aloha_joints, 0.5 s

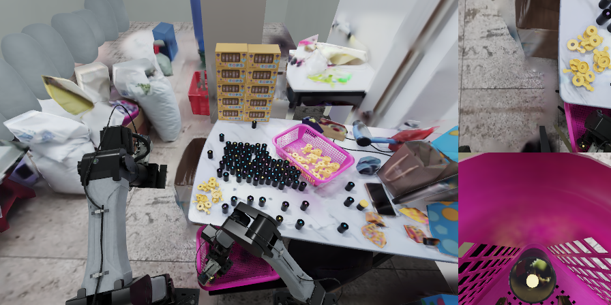R joints 56 136 60 -14 -26 -86, 122 86 -144, -36 25 -90, 60 80 -2, 36. L joints 14 76 99 -83 7 12, 276 276 318, 50 1 -87, 0 -100 0, 92. Camera -96 19 846, 68 2 -74, 3 -100 0
[0.243, 1.332, 1.725, -1.452, 0.117, 0.209, 1.00, 0.982, 2.379, 1.051, -0.237, -0.453, -1.507, 0.39]

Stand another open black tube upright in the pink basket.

[0.243, 1.332, 1.725, -1.452, 0.117, 0.209, 1.00, 0.871, 2.092, 1.094, -0.593, -0.414, -1.589, 0.38]
